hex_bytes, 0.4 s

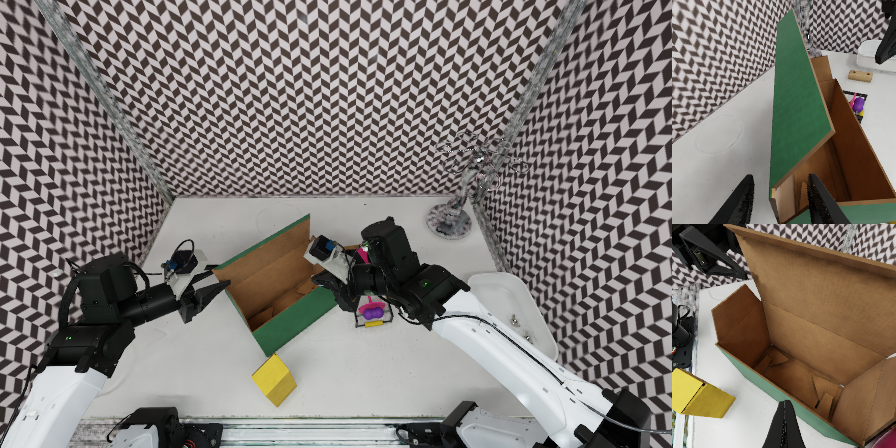R -41 535 292, -82 51 26, 30 0 95, 0. L -243 536 303, 71 35 61, 60 15 -78, 38. Camera 797, -1 77 64, 100 1 0

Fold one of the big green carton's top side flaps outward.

8367938677D680980EFFF7EA7F481A8037FA7F2962
